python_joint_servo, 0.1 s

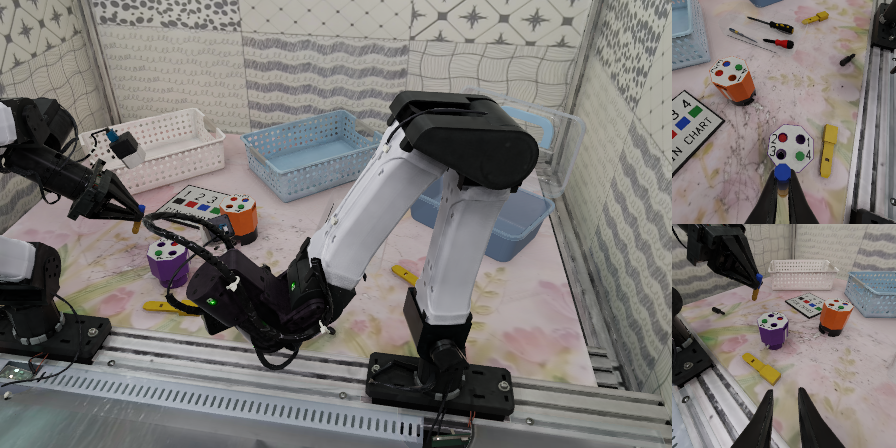R joints 108 83 26 20 61 33, 48 22 123, 70 64 -32, 67 -74 0, 22. L joints 8 50 36 -62 46 72, 163 205 144, 24 -70 -67, -94 -35 3, 10. Camera -486 -237 638, 80 13 -59, 16 -99 0
right.servo_j([1.892, 1.453, 0.459, 0.352, 1.057, 0.573])
right.gripper.move(0.022)
left.servo_j([0.136, 0.881, 0.624, -1.084, 0.807, 1.250])
left.gripper.move(0.010)

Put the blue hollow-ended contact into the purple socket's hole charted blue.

left.servo_j([0.148, 0.876, 0.610, -1.069, 0.833, 1.261])
left.gripper.move(0.000)
